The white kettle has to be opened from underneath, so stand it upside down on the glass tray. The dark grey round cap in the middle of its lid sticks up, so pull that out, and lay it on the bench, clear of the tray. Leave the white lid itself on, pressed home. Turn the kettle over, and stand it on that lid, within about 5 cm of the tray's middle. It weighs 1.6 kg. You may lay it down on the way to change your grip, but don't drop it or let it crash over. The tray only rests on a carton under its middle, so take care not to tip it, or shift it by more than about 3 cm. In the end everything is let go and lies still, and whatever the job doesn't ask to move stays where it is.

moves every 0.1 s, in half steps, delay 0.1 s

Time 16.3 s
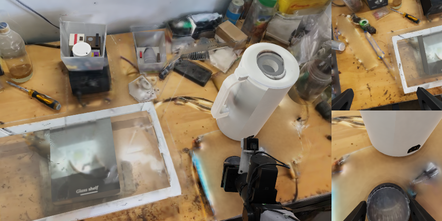C558 R573719341502567574600501497063 L402649315495587549600503505092

R502510500506498497490
R502506500506498497490
R502502500506498499490
R503502496
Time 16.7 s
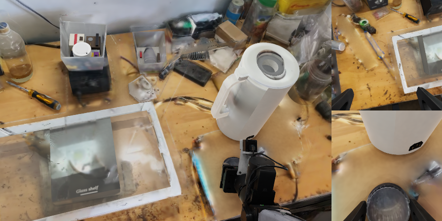C558 R573720342502566575600501497063 L402649315495587549600503505092

R501502494
R501502494
R501502494
R501502494
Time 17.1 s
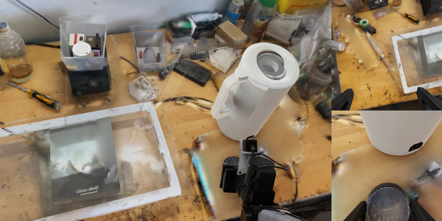C558 R573720342502566575600501497063 L402649315495587549600503505092

R501502494
R503500496
R503500496
hold
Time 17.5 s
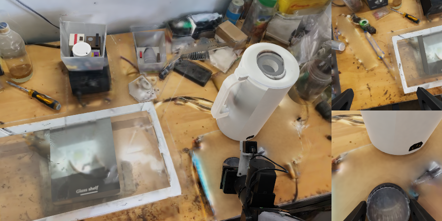C558 R573720341501565576600501498063 L402649315495587549600503505092

hold
hold
R500500498500500500523
R500500498500500500523
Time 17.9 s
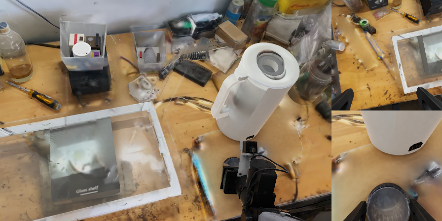C558 R573721341501565576600500498064 L402649315495587549600503505092

R500500498500500500520
hold
R500496502
R500496502
R500486502
R500478502
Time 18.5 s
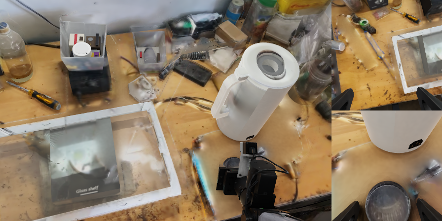C558 R573721340501565576600500498085 L402649315495587549600503505092

R498456502500498498500
R498442502
R493438505503494492492
R487446506506492487492
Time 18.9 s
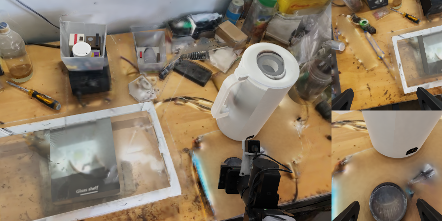C558 R573714340501563578600500499083 L402649315495587549600503505092

R480476499509486477489
R474492500512482469493
R475496503519480462500
R479490507526480459500
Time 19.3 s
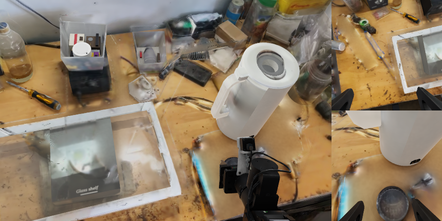C558 R569711339499559580599489509071 L402649315495587549600503505092

R481478518532480458500
R483472524534480458500
R484466528536480459500
R484458530538480461500
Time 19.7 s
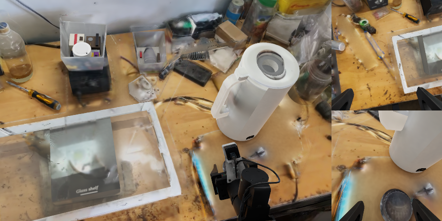C558 R565711340498551586594472519071 L402649315495587549600503505092

R483452534538480461500
R481448538538480459500
R480448542536480459500
R480450542536478459500
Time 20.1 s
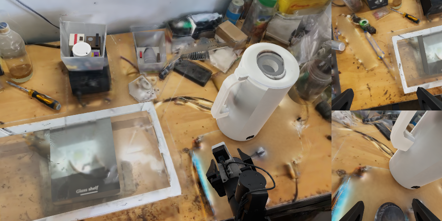C558 R563707344495539592584452525071 L402649315495587549600503505092

R479448548536478459500
R479442554536478460500
R478438560537478463500
R480436560537480467500
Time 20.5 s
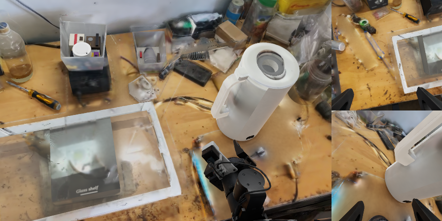C558 R561703349492529595568432527071 L402649315495587549600503505092

R483448552530482472500
R490454545525486477500
R491460539523488481500
R491468533518490484500
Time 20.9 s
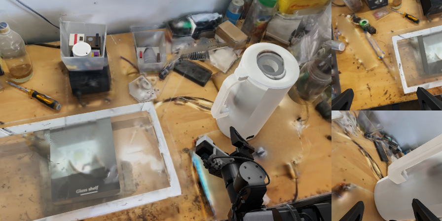C558 R559699354488521597557422524071 L402649315495587549600503505092

R492476531516490486500
R492476527516492490500
R494478527516494490500
R494478527514494490500
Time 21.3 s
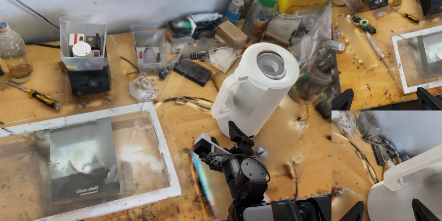C558 R559697357485517597550416523071 L402649315495587549600503505092

R494478525513496494500
R497480520510498497500
R496486516508498499500
R496488514506498501500
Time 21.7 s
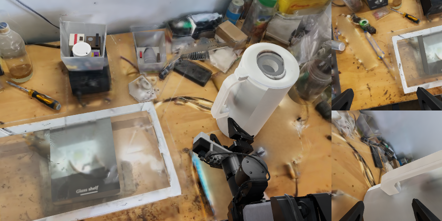C558 R558696359484515597547414521071 L402649315495587549600503505092

R498488514506498501500
R498488514506500501500
R498490512
R499494508
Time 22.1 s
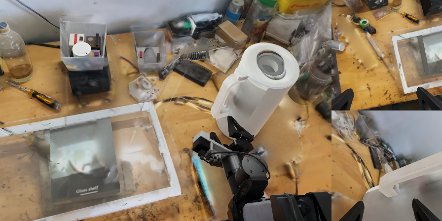C558 R558695360483514598546414520071 L402649315495587549600503505092

R499496504
hold
hold
hold
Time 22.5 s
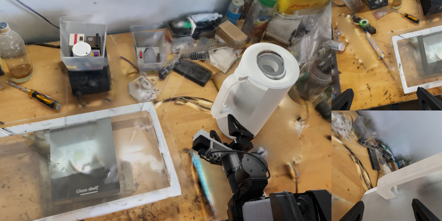C558 R558694361483512598547414519071 L402649315495587549600503505092

hold
R497502504
R497502510
R495504520
R494504525
R494506527
R493508525
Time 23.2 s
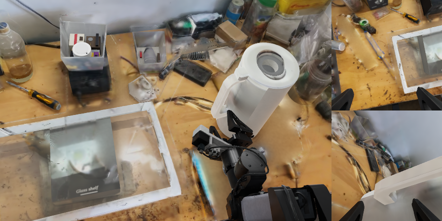C558 R558693365483511598547413518071 L402649315495587549600503505092

R491514525
R491516523
R494516515
R496516514494500501500
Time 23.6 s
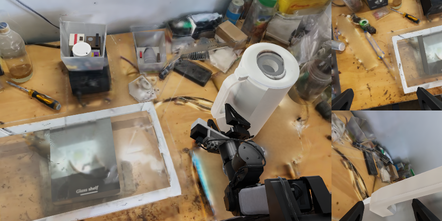C558 R557693369483510598547413517071 L402649315495587549600503505092

R494518511494500501500
R494520515492500501500
R494520511492502501500
R494520511492502501500
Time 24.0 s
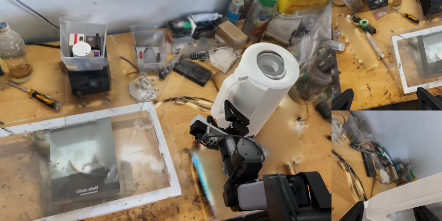C558 R557693372483508598547413516071 L402649315495587549600503505092

R495524509490502501500
R495526505490502501500
R498524502490502501500
R498524500490502501500
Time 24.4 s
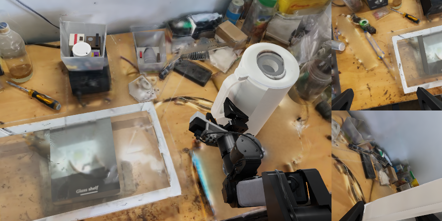C558 R556693373482508598547413516071 L402649315495587549600503505092

R498524498490502501500
R498524498490502501500
R498524498490502501500
R498522498492502501500
R498516498494500501500
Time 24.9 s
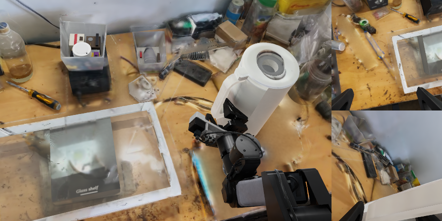C558 R556694373483511598547413517071 L402649315495587549600503505092

R498510500
R498504500
hold
hold
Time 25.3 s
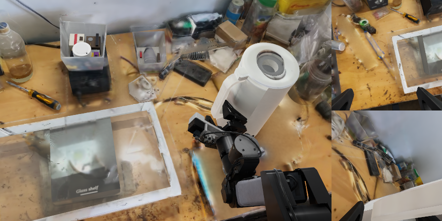C558 R556696373483513598547414519071 L402649315495587549600503505092

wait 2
R504500501
R508500503
R508500503502500500460
R508496503502500500460
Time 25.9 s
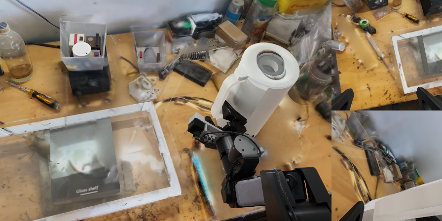C558 R557696373485512598548414518052 L402649315495587549600503505092

R500500500500498498460
R500494500503498490460
R500496500503496490460
R500496500503496490460
